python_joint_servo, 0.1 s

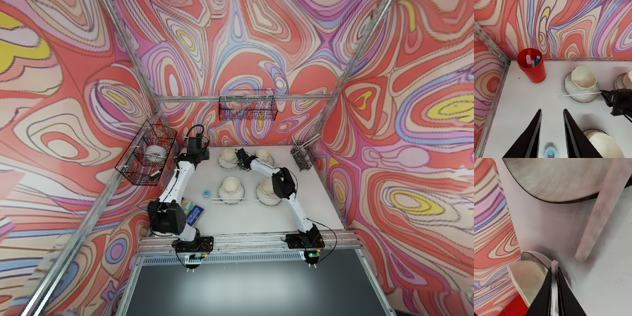R joints 36 145 123 -32 17 114, 534 24 40, 62 11 -77, -77 -7 -63, 7. L joints -7 88 84 -36 -6 -5, 447 271 264, 77 0 -64, 1 -100 0, 30. Camera -125 76 882, 64 -2 -76, -3 -100 0
right.servo_j([0.628, 2.526, 2.144, -0.553, 0.290, 1.992])
right.gripper.move(0.007)
left.servo_j([-0.124, 1.540, 1.473, -0.623, -0.100, -0.080])
left.gripper.move(0.030)

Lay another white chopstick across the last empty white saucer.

right.servo_j([0.628, 2.536, 2.162, -0.549, 0.304, 1.986])
right.gripper.move(0.000)
